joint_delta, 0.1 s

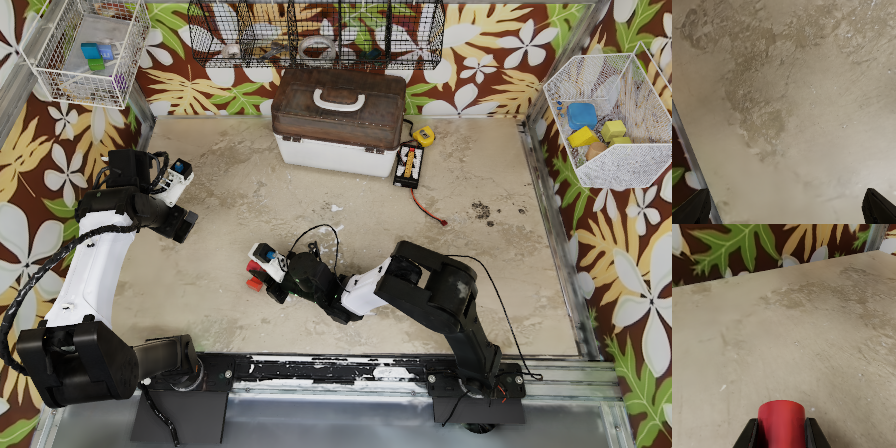R joints 64 117 50 50 1 0, 219 168 79, 40 86 -31, 91 -42 0, 28. L joints 7 71 62 -53 1 35, 296 344 176, 44 5 -90, -40 -88 -25, 84. Camera -134 -34 925, 48 3 -87, 2 -100 -2

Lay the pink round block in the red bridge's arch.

R506547510520511502472 L500500500500500500501
